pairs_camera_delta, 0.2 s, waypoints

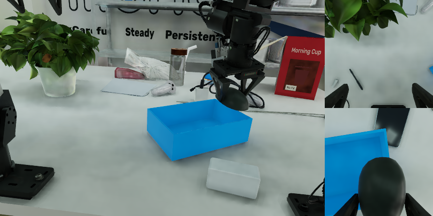R 180 -34 570, 1 81 58, 96 -18 23, 65. L -307 -249 555, 1 67 74, 99 8 -8, 94. Camera 281, 4 -94 -35

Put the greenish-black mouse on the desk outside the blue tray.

R: position x=+72 y=+11 z=-37 rotation rx=-2.2 ry=-0.5 rz=-1.5 grip=-18 | L: position x=+0 y=+0 z=+0
